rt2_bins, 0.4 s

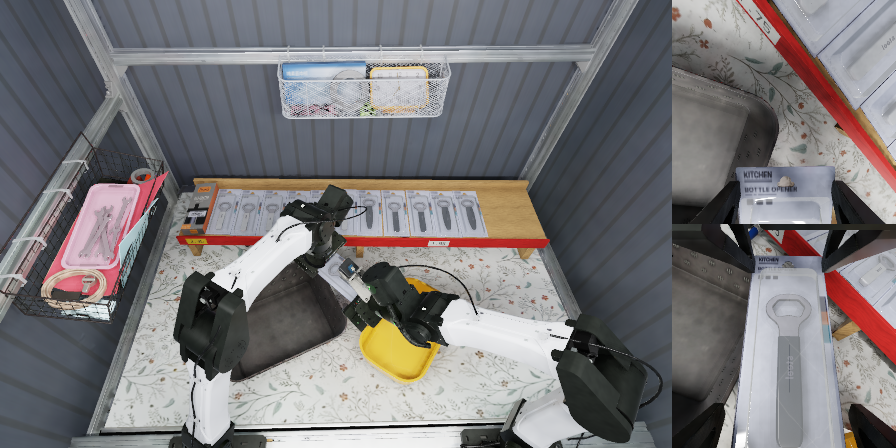R 303 -6 134, 62 39 -68, 68 -69 24, 88. L 393 86 146, 33 0 -94, 68 -69 24, 67. Camera -107 54 902, 62 -1 -78, -2 -100 -1

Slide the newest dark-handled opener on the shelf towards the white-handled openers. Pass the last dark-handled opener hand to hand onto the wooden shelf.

0 128 128 128 128 128 128 12 128 128 128 128 128 128 107
